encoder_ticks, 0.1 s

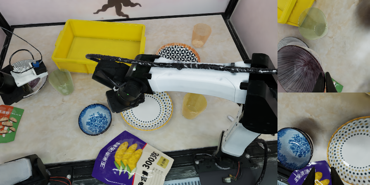R joints 62 98 78 -52 4 44, 189 25 124, 20 24 -95, 32 -93 -17, 26. L joints 12 71 62 -63 14 76, 258 320 159, 33 -17 -93, -87 -44 -23, 4. Camera -117 -1 715, 50 -6 -86, -11 -99 0
2759,3168,2938,1458,2090,2545,26,2179,2856,2748,1329,2210,2907,4

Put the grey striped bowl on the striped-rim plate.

2811,3232,3040,1400,2152,2578,26,2184,3000,2799,1484,2114,2751,0
